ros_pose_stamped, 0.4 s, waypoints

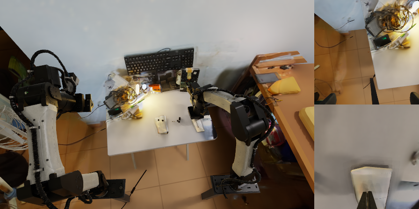R 340 -180 27, -1 -1 -100, 11 -99 0, 2. L 275 355 301, 47 -1 -88, 1 -100 2, 94. Camera -106 37 848, 56 0 -83, -3 -100 -2
right_pose: {position: {x: 0.3405, y: -0.1803, z: 0.0274}, orientation: {x: 0.998, y: 0.057, z: -0.004, w: 0.003}}
right_gripper: {position: 0.0020}
left_pose: {position: {x: 0.2747, y: 0.3546, z: 0.3011}, orientation: {x: 0.971, y: 0.005, z: 0.240, w: 0.008}}
left_gripper: {position: 0.0940}

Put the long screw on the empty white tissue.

right_pose: {position: {x: 0.3398, y: -0.1805, z: 0.0274}, orientation: {x: 0.998, y: 0.057, z: -0.006, w: 0.003}}
right_gripper: {position: 0.0142}
left_pose: {position: {x: 0.2747, y: 0.3545, z: 0.3013}, orientation: {x: 0.971, y: 0.005, z: 0.240, w: 0.008}}
